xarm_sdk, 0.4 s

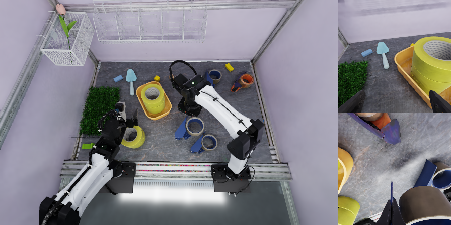R 270 -75 167, -4 0 -100, -48 -88 2, 3. L 297 242 157, 94 -9 -32, -12 -99 -6, 92. Camera 0 0 851, 38 3 -93, 2 -100 -3
right.set_servo_cartesian([269.8, -74.9, 167.1, 178.7, 1.9, -28.5])
right.set_gripper_position(25)
left.set_servo_cartesian([296.8, 242.1, 156.9, -170.3, -70.8, -15.8])
left.set_gripper_position(850)

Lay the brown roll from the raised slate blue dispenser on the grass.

right.set_servo_cartesian([288.6, -97.8, 196.4, 182.2, -1.6, -40.1])
right.set_gripper_position(0)
left.set_servo_cartesian([262.6, 197.4, 162.9, -167.3, -66.7, -26.5])
